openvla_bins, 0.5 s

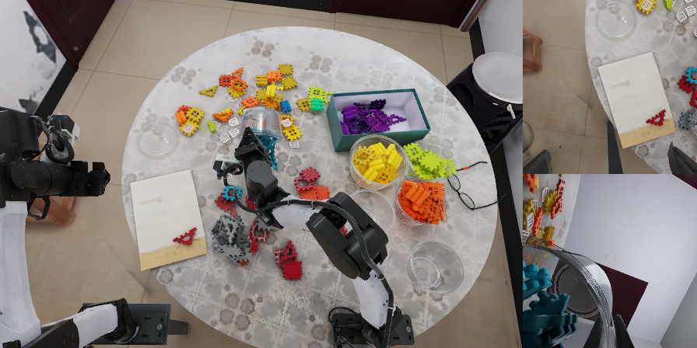R -32 -113 890, -15 -89 43, -39 -35 -85, 8. L -368 7 672, 0 -1 100, 100 2 0, 92. Camera 927, 2 -44 -90

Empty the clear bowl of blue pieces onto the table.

128 128 129 127 128 127 0 128 128 128 128 128 128 255
